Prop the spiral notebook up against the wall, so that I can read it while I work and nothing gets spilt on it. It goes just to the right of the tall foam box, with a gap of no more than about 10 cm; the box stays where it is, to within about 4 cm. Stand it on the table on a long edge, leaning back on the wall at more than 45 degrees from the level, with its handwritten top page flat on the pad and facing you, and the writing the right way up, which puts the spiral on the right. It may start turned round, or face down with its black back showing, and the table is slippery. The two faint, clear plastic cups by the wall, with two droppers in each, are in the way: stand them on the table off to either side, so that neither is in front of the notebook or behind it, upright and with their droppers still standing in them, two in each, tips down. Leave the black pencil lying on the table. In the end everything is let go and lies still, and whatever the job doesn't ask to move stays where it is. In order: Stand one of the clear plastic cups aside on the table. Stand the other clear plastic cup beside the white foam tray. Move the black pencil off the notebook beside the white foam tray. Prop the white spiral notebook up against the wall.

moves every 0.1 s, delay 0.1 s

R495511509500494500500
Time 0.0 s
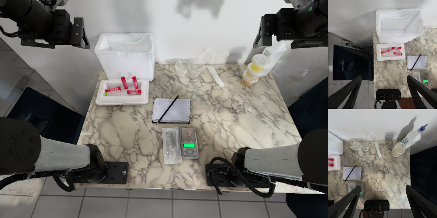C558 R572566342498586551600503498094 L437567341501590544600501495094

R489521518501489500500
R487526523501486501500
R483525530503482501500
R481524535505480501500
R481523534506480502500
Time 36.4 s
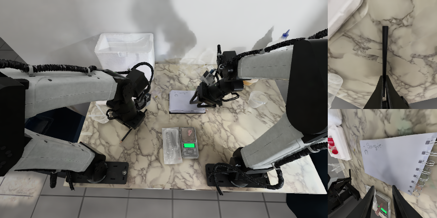C558 R529634340443581512581558494037 L470637313499600501583501445006

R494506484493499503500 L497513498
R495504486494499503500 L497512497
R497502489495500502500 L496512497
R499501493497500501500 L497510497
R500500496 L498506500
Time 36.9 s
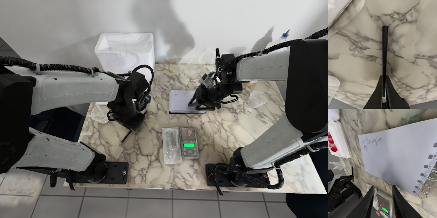C558 R527635337441580509580560492037 L469639312498600499583501444006

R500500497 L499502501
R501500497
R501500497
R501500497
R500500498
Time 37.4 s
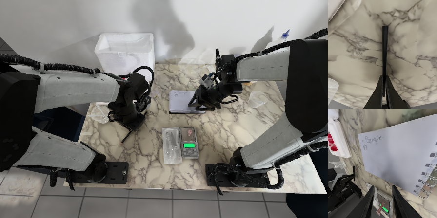C558 R527636336440580508579560492037 L469640312498600500583501444006

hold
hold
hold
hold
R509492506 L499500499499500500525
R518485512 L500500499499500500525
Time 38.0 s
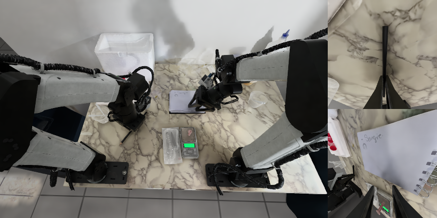C558 R527636336440580507580560491037 L469640312498600500583502444009

R527484521 L500500499499500500518
R534487530503498500500
R531495525502496500500 L500485499
R526500518501495501500 L500470499
R521500514501494501500 L500458500
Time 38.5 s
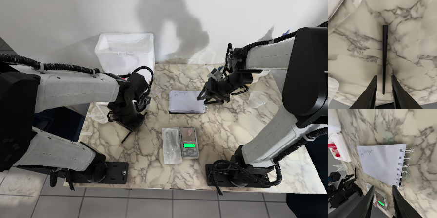C558 R537633343441581507580559489037 L468640312497600498583501444029

R515499512502495501500 L502460502
R511500511503496501500 L500465499
R508502508503497501500 L497471494
R508503509502498501500 L498471496
R508502510 L500472498
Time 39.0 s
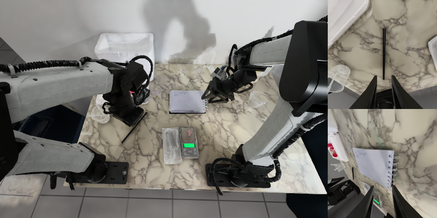C558 R541635344441580505580559491037 L469629312497600499583502444029

R507501511503498500500 L500475499
R506500511503498500500 L500479499
R506500511503499500500 L500480499
R507501511503499500500 L501480500
R507501510503499500500 L501480501
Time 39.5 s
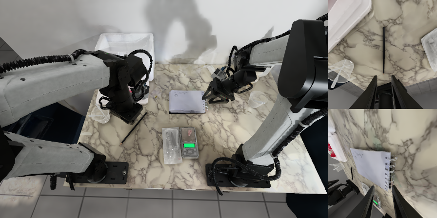C558 R542636345440580504580560491037 L468623312497600497583501444029

R508501511503499500500 L501480501
R507500511504499500500 L501483501
R507499511504499500500 L501486501
R506498511504499500500 L501488501
R505498511504499500500 L501489502502500498500
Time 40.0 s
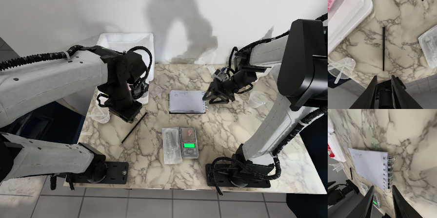C558 R543637345440580503580560491037 L468621312496600497583501444029

R505498511504499500500 L502489502503500498500
R505498511504499500500 L502491502503500498500
R505498509503500500500 L502495501
R503499505 L501498500
R501500502
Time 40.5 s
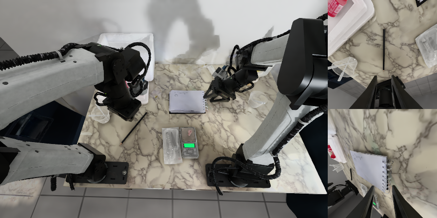C558 R544636347441580505580560493037 L468618312498600500583502444029

hold
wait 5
R501502503
R503505504
R504505504
R504506503
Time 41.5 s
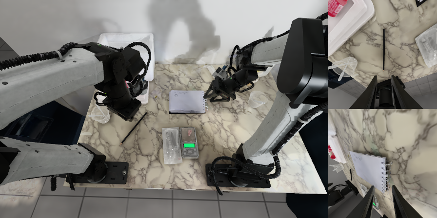C558 R544637348440580505580560492037 L468618312498600500583502444029

R503506503
R501508503
R501509502
R501510501
R500510500
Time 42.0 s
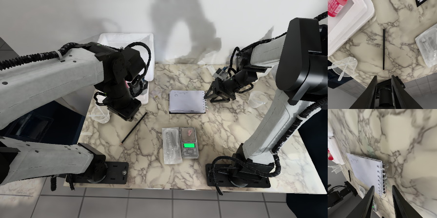C558 R545639349440580506580560492037 L468618312498600500583502444029

R500512498
R500512497
R499513495
R499514494
R499517493
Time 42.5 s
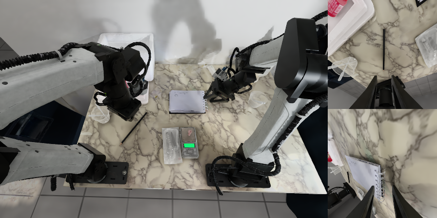C558 R545641350440580507579560493037 L468618312498600500583502444030

R500500500500500500500
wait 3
R497501501
R493502501
R491502502
R489503502
R490503501500501500463
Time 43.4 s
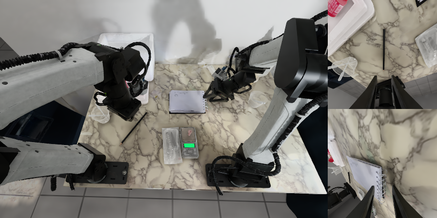C558 R544641351439579508579561494037 L468618312498600500583502444030

R494503499499501500463
R497503497498502500485
R497503496498502500484
R497503496498502500484
R497493496
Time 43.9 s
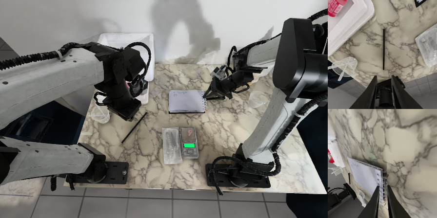C558 R543641352439579509579561495016 L468618312498600500583502444030

R497483495
R498483495
R498483496
R498483497
R499484498
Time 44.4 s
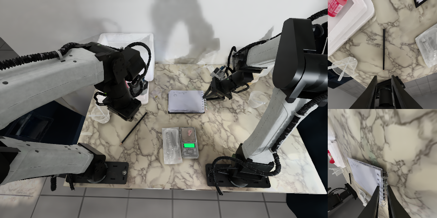C558 R543641352439579508579561493016 L468618312498600500583502444030

R499484498
R499484498
R499486499
R499491500
R499497500
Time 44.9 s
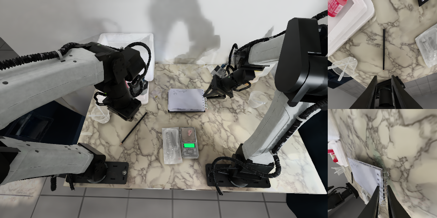C558 R543637351439579509579561493016 L468618312498600500583502444030

hold
hold
hold
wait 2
R500493511505500500490
R499486521510500500490
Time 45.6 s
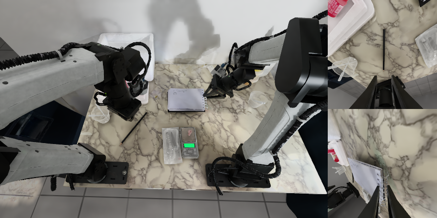C558 R542637351439579508579561493016 L468618312498600500583502444030

R498483527518500500490
R498483529525500500490
R498484532530500501490
R497487532531500502490
R495489535531499503490
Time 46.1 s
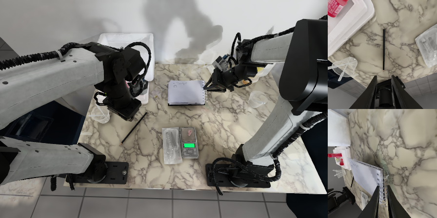C558 R542631358441578521580560503016 L468618312498600500583502444030

R495487537533499503490
R494483539535499503490
R494479540537499503490
R494476543538498503490
R494474545539498503490
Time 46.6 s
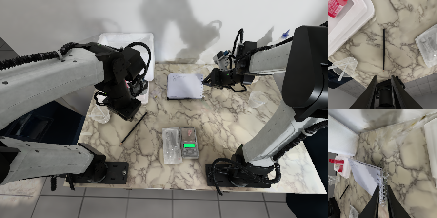C558 R542630367442568545580556521016 L468618312498600500583502444030

R494473549540498503490
R494475550539498503490
R494479550538498502490
R494482548537498502490
R494481546538498502490
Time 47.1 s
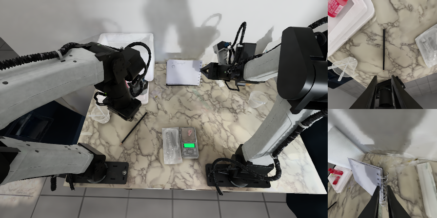C558 R541624383441547566580545539016 L468618312498600500583502444030

R495478544538498502490
R496475535533498501490
R499472534531499499490
R500474531528500499490
R500476529526500500490
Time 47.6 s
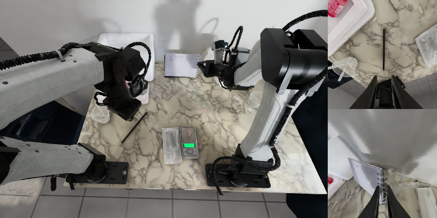C558 R539624394439528574578535551016 L468618312498600500583502444030

R500481524521500500490
R500484520517500500490
R500485518515500500490
R500487515513500500490
R500491513512500500490
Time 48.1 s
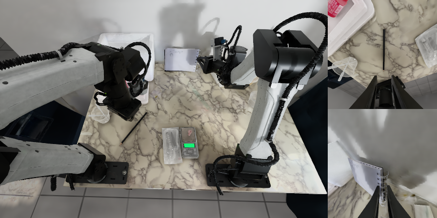C558 R539622401439520577578530554016 L468618312498600500583502444030

R500494512511500500490
R500495512511500499490
R500493509511500499490
R501492507511500499490
R501492506511501499490
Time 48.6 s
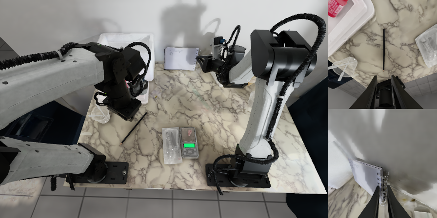C558 R539623403439519577578530555016 L468618312498600500583502444030

R501492505511501499490
R501492505510501499490
R501492505510501499490
R501492505509501499490
R502492504508501499490
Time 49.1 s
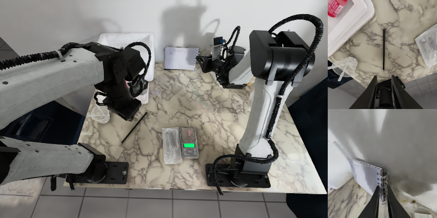C558 R539623404439517577578528556016 L468618312498600500583502444030

R502492504507501499490
R502492503506501499490
R502492502505501499490
R502493502503501499490
R502494502
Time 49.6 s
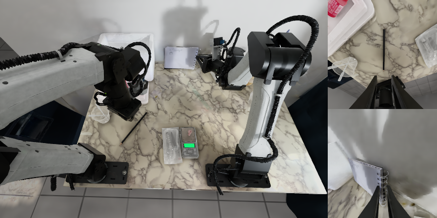C558 R539622404439514578578526557016 L468618312498600500583502444030

R501495501
R501495501
R501495501
R501495501
R500496500
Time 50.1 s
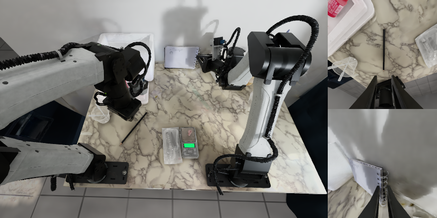C558 R539622405440513578579525556016 L468618312498600500583502444030

R500496500
R500496500
R500496500
R500496500
R500496500
R500496500
R500496500
R500498501
R500499502
R500500503
R500502503
R500502503501500500524
R500503502501500501524
R500504502500499501519
R500509500
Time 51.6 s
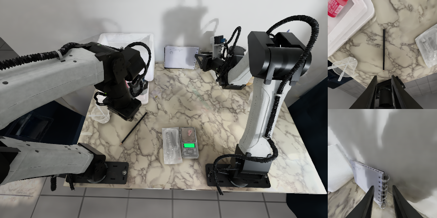C558 R539620406440511579579522557038 L468618312498600500583502444030

R500512499496499501500
R500514498495499501500
R500514498495499501500
R499514498495499501500
R504510491495499501500
R509506485495499501500
R512501477495500500500
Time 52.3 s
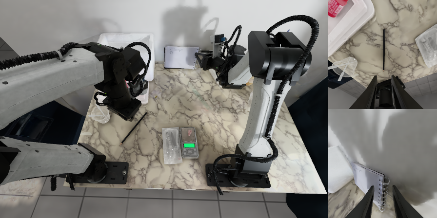C558 R539619406439509579578521558038 L468618312498600500583502444030

R516495471494501499500
R518477460492503495500
R519462453490504491500
R518458445488505488500
R519466442485506486500
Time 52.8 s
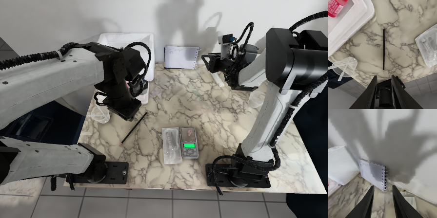C558 R545614396442517580581524554038 L468618312498600500583502444030

R517489445478508485515
R517508448472510485515
R516518449469511484521
R517515449469512484514
R518503449472512482521
